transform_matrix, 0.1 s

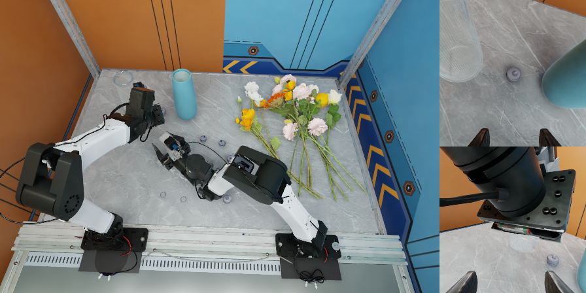R 301 183 120, 68 72 10, 71 -69 11, 59. L 411 230 123, 73 3 -68, 21 -96 17, 43. Camera -139 -12 837, 51 0 -86, 3 -100 2
right matrix: -0.152 0.714 0.683 0.301 0.005 -0.691 0.723 0.183 0.988 0.114 0.101 0.120; gripper: 0.059
left matrix: 0.653 0.209 0.728 0.411 0.269 -0.962 0.035 0.230 0.708 0.173 -0.685 0.123; gripper: 0.043

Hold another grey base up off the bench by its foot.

right matrix: -0.188 0.705 0.684 0.296 -0.034 -0.701 0.713 0.182 0.982 0.110 0.155 0.126; gripper: 0.060
left matrix: 0.690 0.343 0.637 0.402 0.447 -0.895 -0.003 0.211 0.569 0.287 -0.771 0.161; gripper: 0.044
